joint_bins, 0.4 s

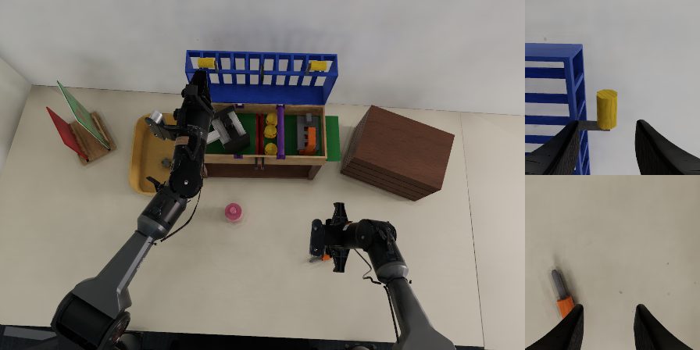R joints 8 96 -58 19 51 -93, 299 -193 96, 6 26 -96, 100 0 6, 35. L joints -27 110 -94 -69 -24 -23, 565 116 378, 100 -6 -3, 3 0 100, 37. Camera 195 -3 1002, 28 -2 -96, 5 -100 3

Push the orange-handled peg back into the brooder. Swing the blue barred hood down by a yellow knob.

129 129 138 116 128 108 92 128 128 128 128 128 128 99
